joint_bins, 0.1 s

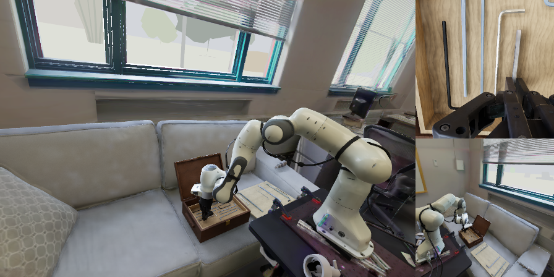R joints 27 74 4 -93 -19 162 -41, 458 312 77, -7 -4 -100, -100 5 7, 5. Camera -196 864 991, 73 -53 -43, -52 -84 16

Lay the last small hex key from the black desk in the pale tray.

128 128 128 128 128 128 128 0
